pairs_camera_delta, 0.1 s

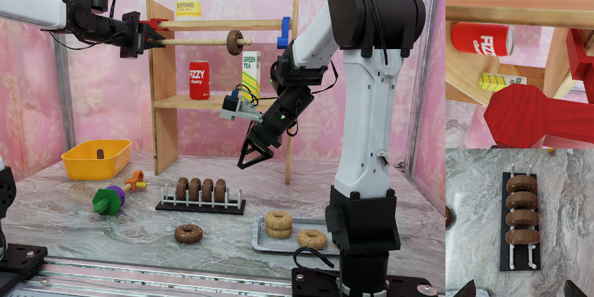R 48 17 833, -60 71 37, 15 -36 92, 73. L -155 -262 934, 75 0 67, 9 -99 -11, 13. Camera 358, 0 -97 -25

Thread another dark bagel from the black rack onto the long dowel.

R: position x=-8 y=+34 z=+23 rotation rx=-5.2 ry=-3.0 rz=+6.0 grip=+1 | L: grip=-13
